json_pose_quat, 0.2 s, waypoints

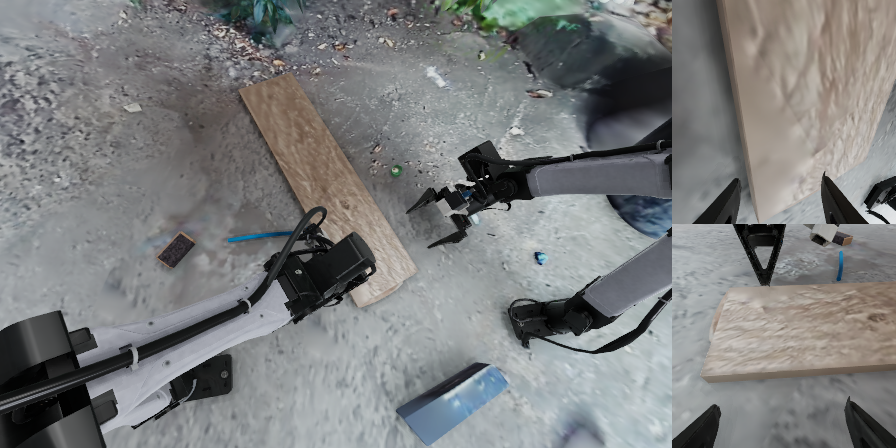R 235 -138 50, -26 87 -42, 96 28 0, 87. L 150 47 45, 16 -46 -87, 31 -82 49, 54. Camera 60 134 632, 33 -12 -93, -15 -99 8
{"right": {"position": [0.235, -0.138, 0.050], "rotation": [0.434, -0.503, -0.674, -0.323], "gripper": 0.087}, "left": {"position": [0.150, 0.047, 0.045], "rotation": [0.248, 0.952, 0.172, 0.041], "gripper": 0.054}}

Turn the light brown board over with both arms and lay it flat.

{"left": {"position": [0.128, 0.065, 0.042], "rotation": [0.314, 0.932, 0.172, 0.054], "gripper": 0.022}}
